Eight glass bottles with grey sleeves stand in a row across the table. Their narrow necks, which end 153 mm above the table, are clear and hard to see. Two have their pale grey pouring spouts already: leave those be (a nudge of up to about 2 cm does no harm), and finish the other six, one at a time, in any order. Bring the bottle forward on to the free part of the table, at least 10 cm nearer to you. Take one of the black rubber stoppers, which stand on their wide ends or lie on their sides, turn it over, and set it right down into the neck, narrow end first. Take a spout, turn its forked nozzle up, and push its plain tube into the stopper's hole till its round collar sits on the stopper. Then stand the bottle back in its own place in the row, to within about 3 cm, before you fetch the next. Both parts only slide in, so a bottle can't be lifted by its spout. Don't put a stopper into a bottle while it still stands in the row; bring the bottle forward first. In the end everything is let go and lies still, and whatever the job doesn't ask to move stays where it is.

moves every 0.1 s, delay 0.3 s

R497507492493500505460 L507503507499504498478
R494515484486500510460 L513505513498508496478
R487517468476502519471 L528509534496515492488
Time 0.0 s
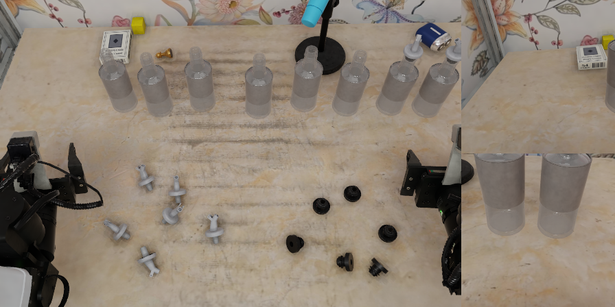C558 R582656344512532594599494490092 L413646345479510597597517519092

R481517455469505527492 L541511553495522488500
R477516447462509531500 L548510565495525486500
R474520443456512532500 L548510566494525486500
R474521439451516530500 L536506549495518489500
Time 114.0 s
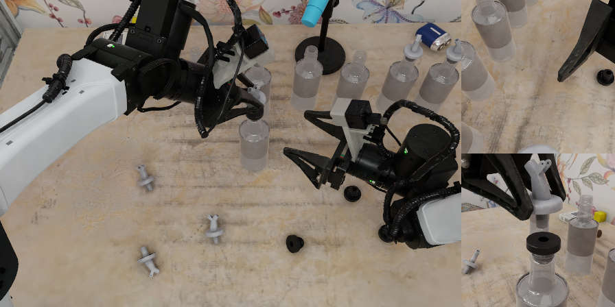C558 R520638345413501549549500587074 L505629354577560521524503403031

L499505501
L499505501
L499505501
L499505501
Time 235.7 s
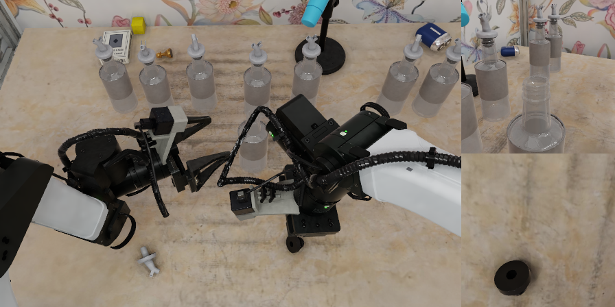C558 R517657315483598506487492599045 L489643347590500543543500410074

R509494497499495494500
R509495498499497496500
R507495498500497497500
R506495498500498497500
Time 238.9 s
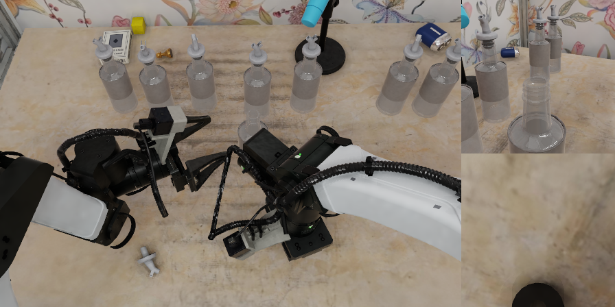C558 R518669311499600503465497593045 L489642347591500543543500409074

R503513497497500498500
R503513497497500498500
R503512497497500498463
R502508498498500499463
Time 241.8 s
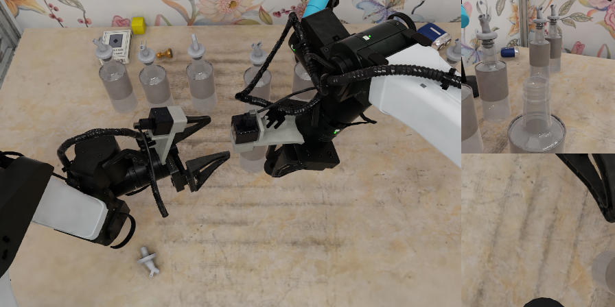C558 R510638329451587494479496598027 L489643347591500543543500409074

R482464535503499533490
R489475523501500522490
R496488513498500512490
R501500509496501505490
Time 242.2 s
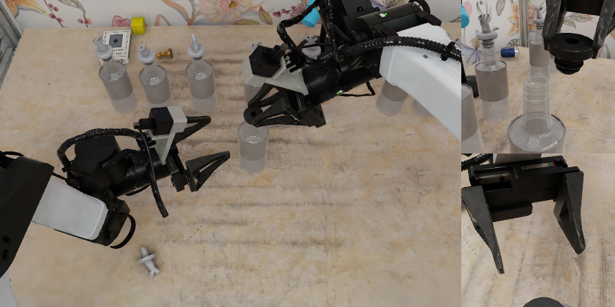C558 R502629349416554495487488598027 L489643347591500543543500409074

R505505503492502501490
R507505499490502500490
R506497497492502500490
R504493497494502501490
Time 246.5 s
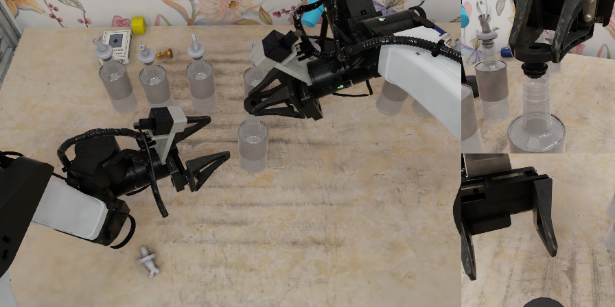C558 R503632354411544493491496599027 L489643347591500543543500409074

R501507497497500499490
R501505497
R501505497
R501505497
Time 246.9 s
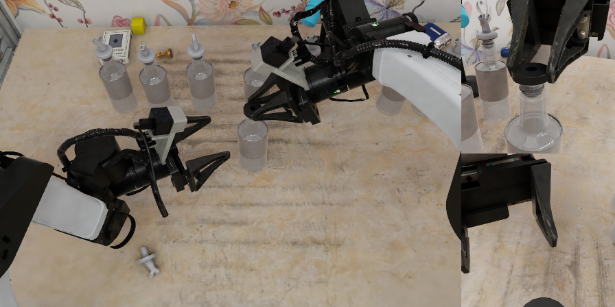C558 R502636355411545492491499600027 L489643347591500543543500409074

R501505497
R501505497
R501504497
R501504497
R501503498
R501501498
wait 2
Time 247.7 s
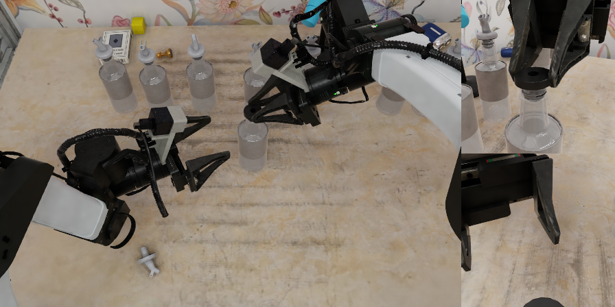C558 R503637354411545491491501600027 L489643347591500543543500409074

R500500499499500500529 L497502498501497505474
R500500499500500500529 L493505496502495511474
R500500500500500500523 L485511483503492524485
L477513471505490535500
R507491501 L471520461506493544500
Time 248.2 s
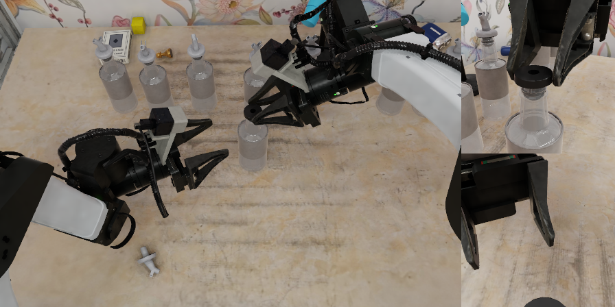C558 R503637354411545491491502600043 L489644347590502543543501410056

R515486500 L469533458503496550500
R523464506509504502500 L469545458499501554500
R527443511518508504500 L468552456496504556500
R521429499528520513519 L468546459497509556500
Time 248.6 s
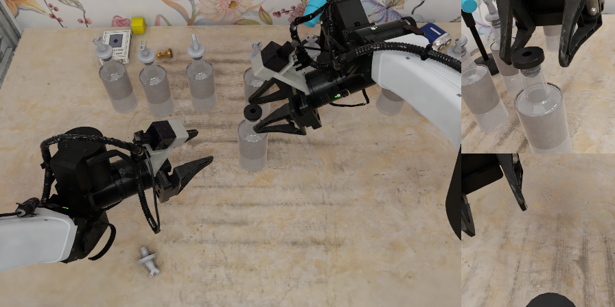C558 R504638353412546490491504600055 L482641340582521553548523416048

R514422485536531520519 L469533462499513554500
R509445477530536530511 L470522466501516551500
R507463486526538539500 L470516467502518550500
R510489489517534545500 L471513468502520548500
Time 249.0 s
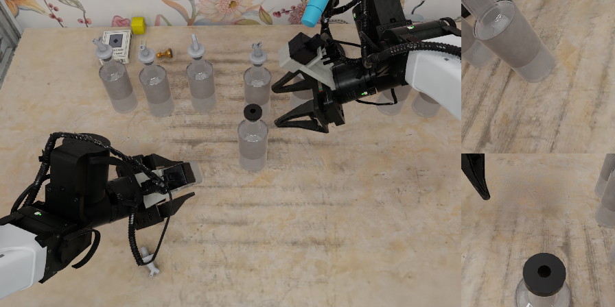C558 R512633354411545500500499600064 L475650331567553552531543416048

R516502485511531550500 L471509470502522547500
R515510489505527543500 L471506472502524546500
R514518492501523536500 L471503473501525545500
R512513491500517531500 L472503474500526544500
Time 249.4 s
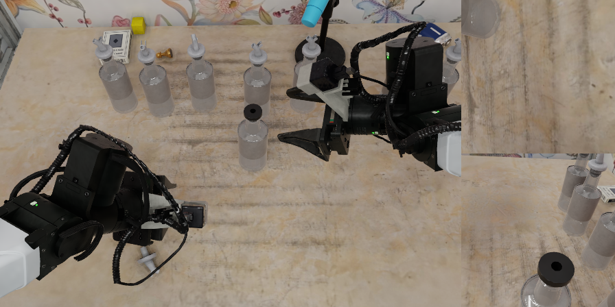C558 R515630348409533527524486596074 L469654323544578545493553416048

R509504491501512525500 L472504474499526544500
R505483496506508519500 L472506474497527543500
R500461504513505514500 L472505475496527542500
R498458507514503509500 L476503478496526538500
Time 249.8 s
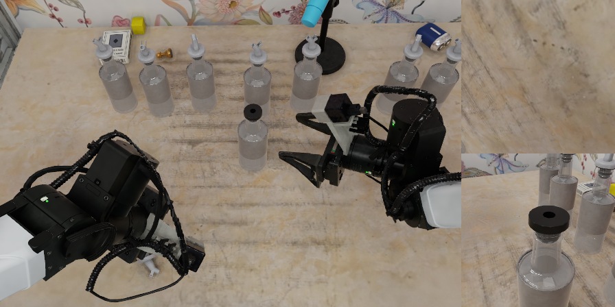C558 R517643347411518543543497590074 L464654316520589541452546425048

R498469504511502506500 L479502480496524535500
R498476503509501504500 L485501485496518526500
R498477503508501504500 L489500489497512517500
R498480502507501503500 L491498493498506510500
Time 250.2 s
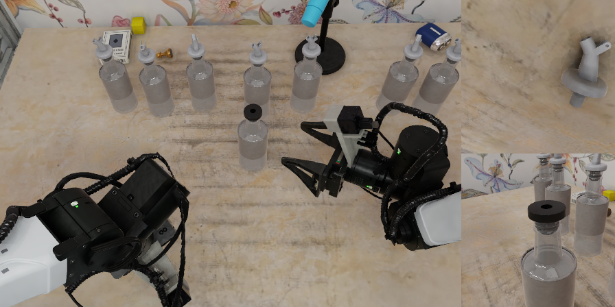C558 R519644344412507548548505588074 L460657309494592539418517446048

R498483502506501502500 L493497495498503507500
R499487501505501501500 L493497495498502505500
R500491502504500501500 L494498495499501504500
R500496501 L494498495499501504500
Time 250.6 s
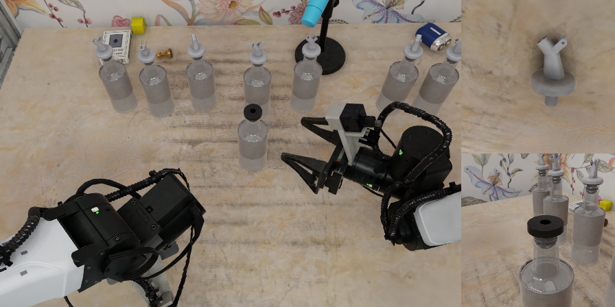C558 R519642345413504549549503587074 L458658307485591539410504456048

L493498495499501504500
R500503500 L494498495499501503500
R500504500 L496498497
R500504500 L498498498
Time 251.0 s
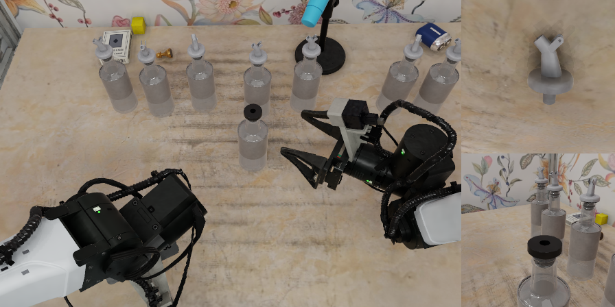C558 R518638345413500549549499587074 L458657307484591539410503457048

R500504500 L499498499
R500504500
R500503500
R500503500
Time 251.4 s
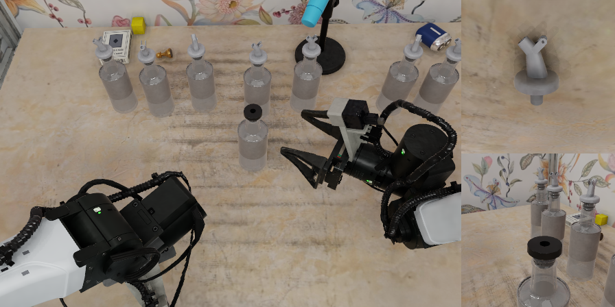C558 R518638345413500549549499587074 L456657305481591538409499457048

R500503500
R500503500
R500503500 L503501502
R500503500 L505502503501499498500
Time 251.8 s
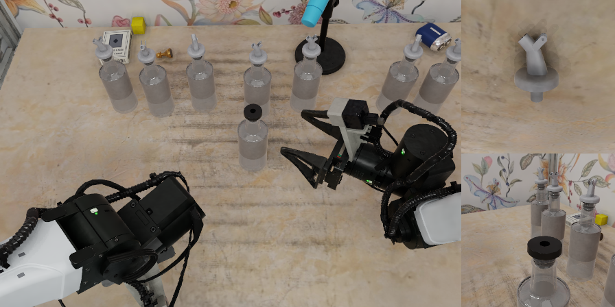C558 R518638345413500549549499587074 L456657305482591538409500458048

R500503500 L506512505502499497500
R500503500 L508522507503499497500
R500503500 L506534505
R500503500 L504541503
R500502500 L502539501500499499500
L501533501500499499500
L500524500500499500500
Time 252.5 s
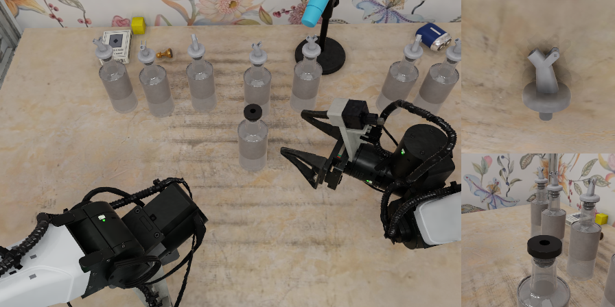C558 R518638345413500549549499587074 L457662306483590539409501458048

L499518499499499500500
L499513499
L498510499
L498509498
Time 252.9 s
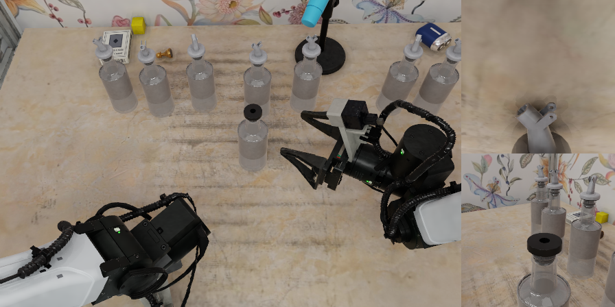C558 R518639345413500549549500587074 L457670306483590539409500458048

L497509498
L497509497
L496509497
L497508497498499501464
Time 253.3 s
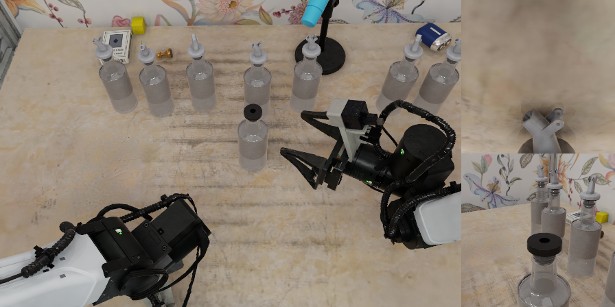C558 R518639345413500549549500587074 L457671306483590540409501458048

L499505499499499500464
L501502500500499500480
L501502499499499500480
L500502499499499500480
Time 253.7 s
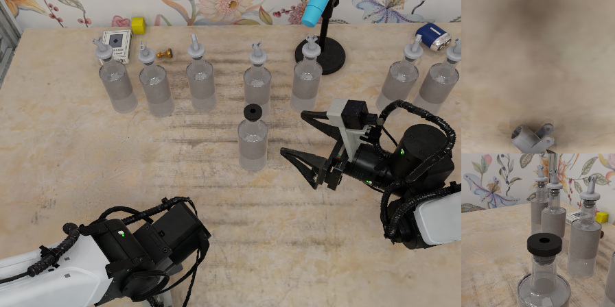C558 R518639345413500549549500587074 L457673305482591538409500458032

L500502500
L500502499
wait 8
L498490495497499500490
L495478491495498500490
L504459496496493490490
L515441504498487479490
L527439517500481466490
L533447522499478458490
L535455524497477453490
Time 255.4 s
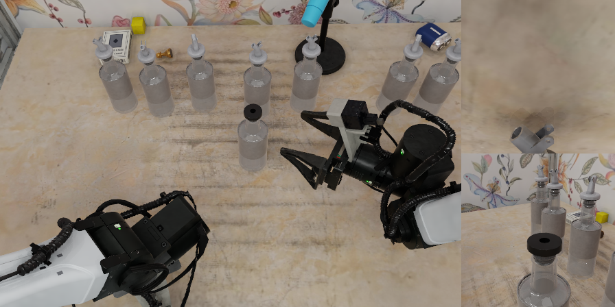C558 R518639345413500549549500587074 L456670304482592535410498457032

L540454527498478449490
L544447531499480447490
L546442533500481445490
L544439533498484445490
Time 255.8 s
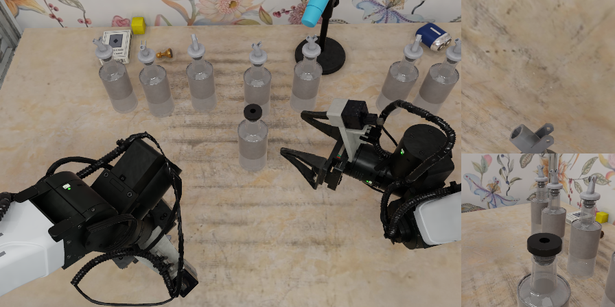C558 R518639345413500549549500587074 L464654312510594533431530434033

L543437532497487444490
L543434532496491443490
L543432532496494442490
L543434532494499443490
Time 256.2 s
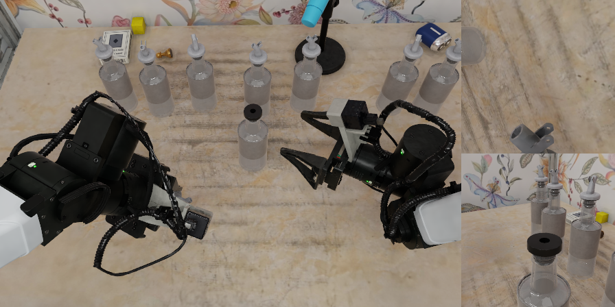C558 R518639345413500549549500587074 L473645321544583534468549419033

L541436530493504443490
L540441526491511445490
L538442523491516447490
L538448522491523453490
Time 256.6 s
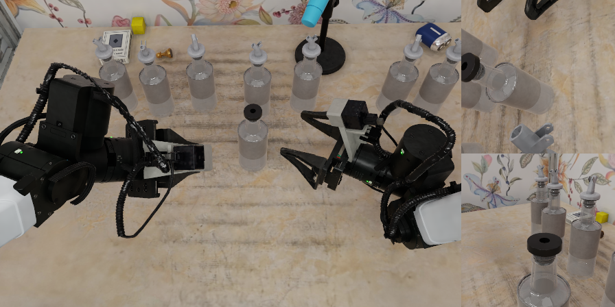C558 R518639345413500549549500587074 L483632332576555535505548413033

L537453522491528459490
L534461525494528469490
L530463527498526478490
L519467516504518486490
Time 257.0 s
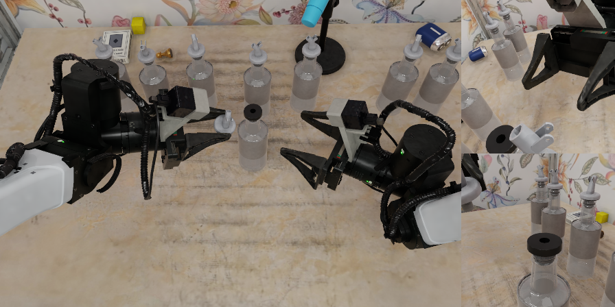C558 R518639345413500549549500587074 L495627342596520520515523404033

L510474507506511492490
L502485499505505496490
L500493501503502498490
L499500504502501499490
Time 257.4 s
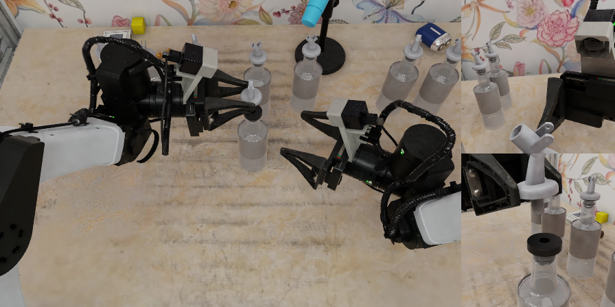C558 R518639345413500549549500587074 L503625353600501500500510401033

L498505505501500500490
L499506504499500500490
L498505503497500501490
L498501503
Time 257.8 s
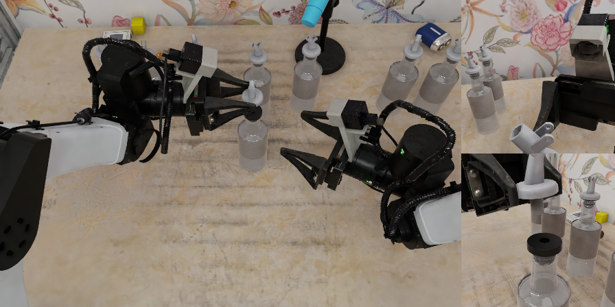C558 R518639345413500549549500587074 L504626352600500497497508400033

L498499502
L498497502
L499496502
L499496502
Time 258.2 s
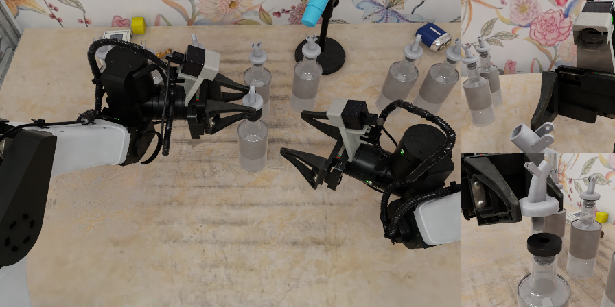C558 R518639345413500549549500587074 L504628353600501497497505400033

L499495502
L499495502
L499495502
L500495502
L500496501
L500497501
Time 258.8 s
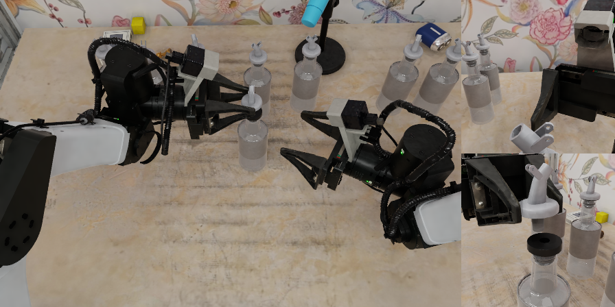C558 R518639345413500549549500587074 L503629353600501497497503400033

hold
hold
L501502502
L501505502499500500490
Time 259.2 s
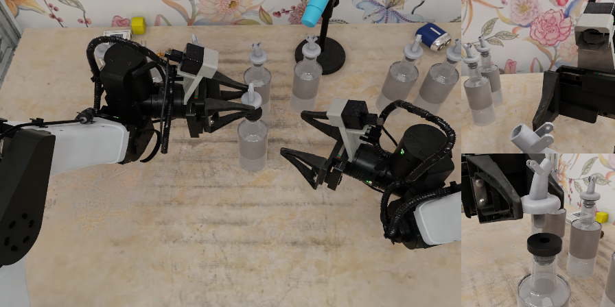C558 R518639345413500549549500587074 L503628353600501497497504400033

L502508503
L502509502
L502506502
L501502501
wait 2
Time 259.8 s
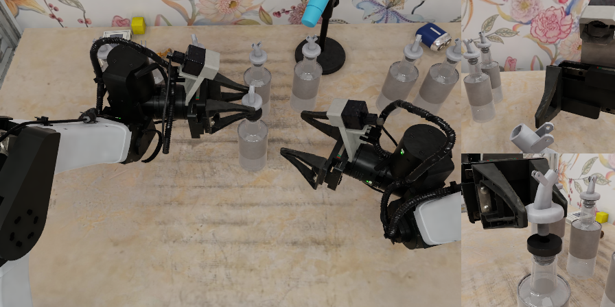C558 R518639345413500549549500587074 L503630354600501497497503400033

hold
hold
hold
hold
hold
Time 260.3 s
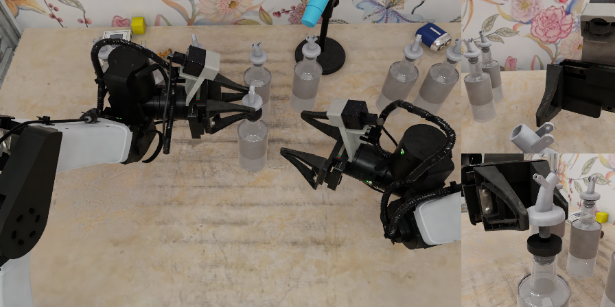C558 R518639345413500549549500587074 L504631354600501497497504400033

L501501500498500501490
L501503500
L501508500497500501490
L501512500496500501490
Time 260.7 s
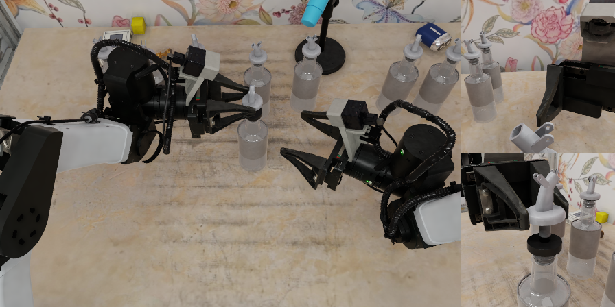C558 R518639345413500549549500587074 L504630354600501497497504400033

L501517500495500502490
L501519500495500502490
L500516499496500502490
L500515499496500501490
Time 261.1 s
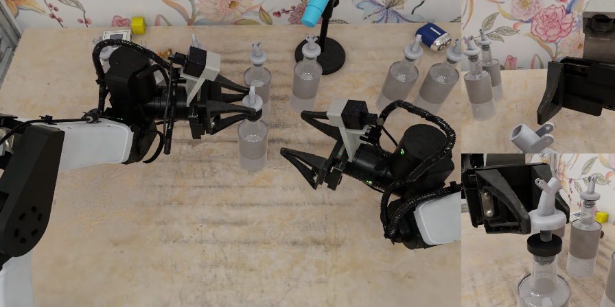C558 R518639345413500549549500587074 L504632355600501497497502400033

L500511499497500501490
L500508498
L500505498
L500504498
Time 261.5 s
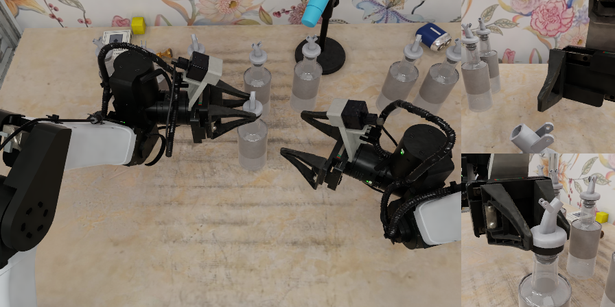C558 R518639345413500549549500587074 L504636355600502497497499400033

L500504498
L500504498
L500504498
L500503498
L500503498
L500503498
L500502499
hold
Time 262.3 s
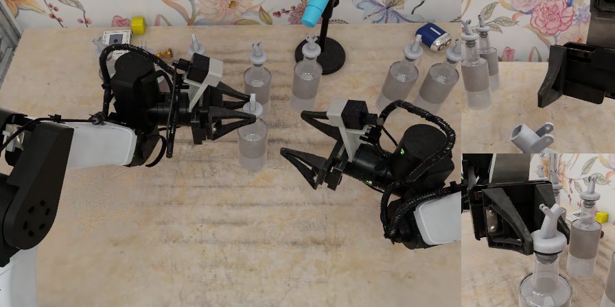C558 R518639345413500549549500587074 L504637355600503497497498400033

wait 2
R500517502497501495495 L500501499499500500524
R500534504494502489495 L499501499499500500524
R490549511492502485500 L499501500499500500519
R480557517490502483500 L500497501
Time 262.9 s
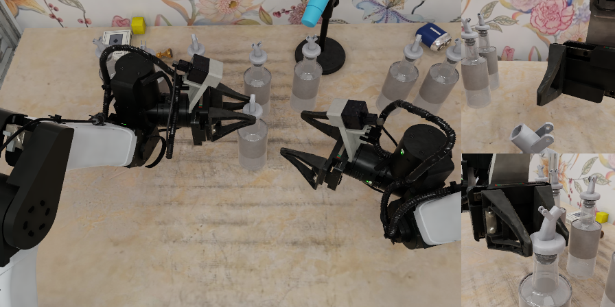C558 R518639345413501549549500587073 L504637355600503497497498400035

R468541522493502488500 L493495499501502500500
R463520524497502493500 L484494497501503500500
R466505522500501497500 L467491496501503500500
R471499520 L452486497
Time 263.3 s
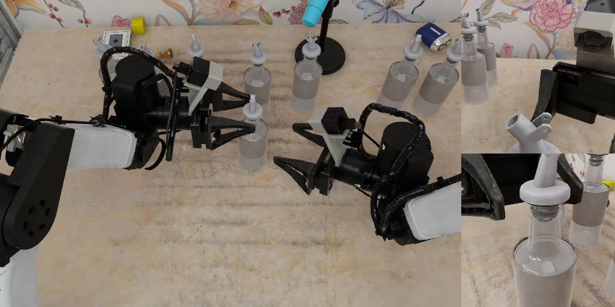C558 R515651348414515549549502587070 L504638354600503497497496400055

R481501514501501499500 L457481498503501499500
R487503509 L469476498506501499500
R493503506 L487479495506502499500
R496502505 L497484492505503499500
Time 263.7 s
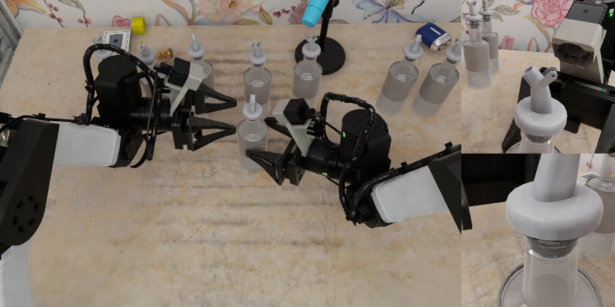C558 R504653354414517548548500587070 L493640356600504498498492400055

R497500504 L499487493504503499500
R497500504 L499487494504503499500
R497500504 L500486495504503499500
R497500503 L500486495504502499500
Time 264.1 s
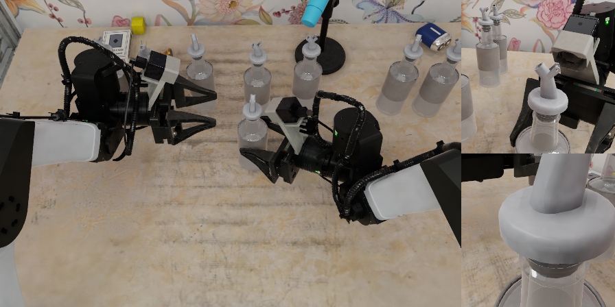C558 R502654355414518548549500587070 L488638357600504499500493400055

R498501502500500500464 L500487496504502499500
R499501500500500500464 L500489497504501499500
R500501500500500500481 L500495498
R500501500500500500482
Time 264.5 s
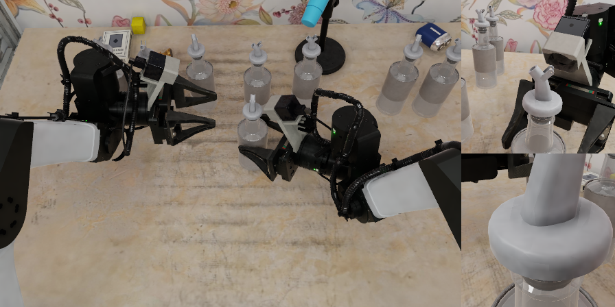C558 R502653356414518549549500587062 L488636356600503498498494400055

R500501500500500500482
R500501500500500500482
hold
hold
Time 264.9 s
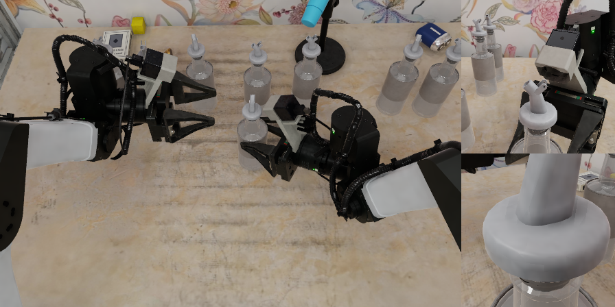C558 R501653356415518549549500587053 L487634355600503497497498400055

R500487502502500501490
R501473504504501502490
R513467510505509502490
R525461516506517502490
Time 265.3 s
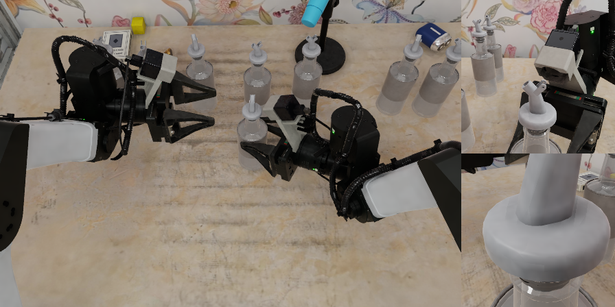C558 R501653356415518549549500587053 L487634355600503497497498400055

R552462524506531503490
R572462528507541504490
R590467533507549505490
R598466535509554505490
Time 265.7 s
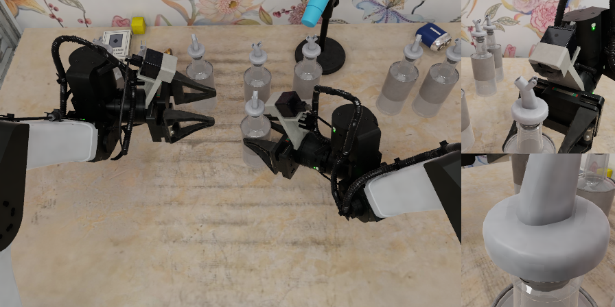C558 R504653357419521555557500582053 L487634355600503497497498400055

R596467534510553505490
R594468531510551505490
R577470539510542505490
R562472546509534505490
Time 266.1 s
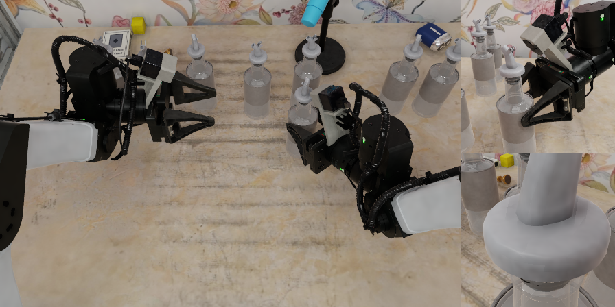C558 R524653363446524581583499556053 L487634355600503497497498400055

R535471552510520505490
R515473553510510505490
R506480537510505504490
R504486523509503504490
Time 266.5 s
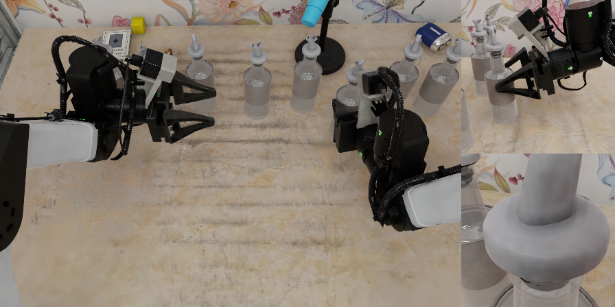C558 R549652375487522597599498514053 L487634355600503497497498400055

R506490510507502503490
R506489506506502503490
R507494503503502502490
R507500502501502501490
